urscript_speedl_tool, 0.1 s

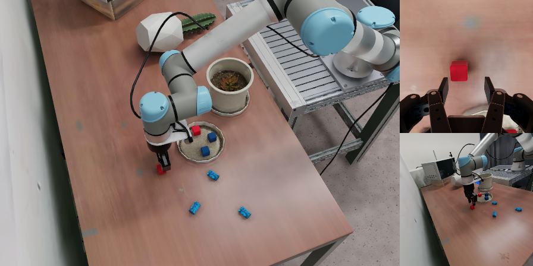R -121 1110 609, 0 100 0, -32 0 95, 55. Camera 1153, 0 84 54, 100 0 0

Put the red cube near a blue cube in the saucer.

speedl(in_tool([0.026, -0.023, 0.037, 0.00, 0.00, 0.00]), a=5)
rq_move(91)
